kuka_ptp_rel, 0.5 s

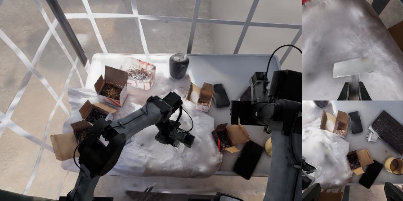R joints -14 77 97 -84 -5 -11, 272 -301 303, 45 -2 -89, -2 -100 1, 92. L joints -43 124 94 -58 32 78, 244 -98 50, -35 -40 -85, -83 54 8, 16. Camera -6 -19 903, 47 2 -88, 2 -100 -2

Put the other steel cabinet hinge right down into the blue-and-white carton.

L: PTP_REL {A1 -4.32, A2 -7.56, A3 4.55, A4 -13.65, A5 -19.94, A6 3.14}
L: GRIP(0.0)
